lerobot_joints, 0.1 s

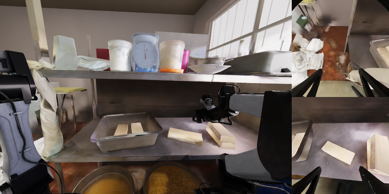R joints -25 45 38 -32 -24 -16, 268 -354 199, 81 8 -58, 6 -100 -4, 92. L joints 64 91 95 -60 49 48, 273 589 312, 83 0 -56, 1 -100 1, 92. Camera -249 -4 424, 98 -5 -19, -5 -100 2
{"right_j1.pos": -25.2, "right_j2.pos": 44.7, "right_j3.pos": 37.7, "right_j4.pos": -31.9, "right_j5.pos": -23.9, "right_j6.pos": -15.9, "right_grip.pos": 100, "left_j1.pos": 64.0, "left_j2.pos": 90.8, "left_j3.pos": 95.1, "left_j4.pos": -60.2, "left_j5.pos": 48.8, "left_j6.pos": 48.0, "left_grip.pos": 100}

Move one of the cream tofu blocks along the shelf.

{"right_j1.pos": -28.4, "right_j2.pos": 54.6, "right_j3.pos": 35.8, "right_j4.pos": -23.5, "right_j5.pos": -39.7, "right_j6.pos": -30.3, "right_grip.pos": 100, "left_j1.pos": 64.0, "left_j2.pos": 90.8, "left_j3.pos": 95.1, "left_j4.pos": -60.2, "left_j5.pos": 48.8, "left_j6.pos": 48.0, "left_grip.pos": 100}
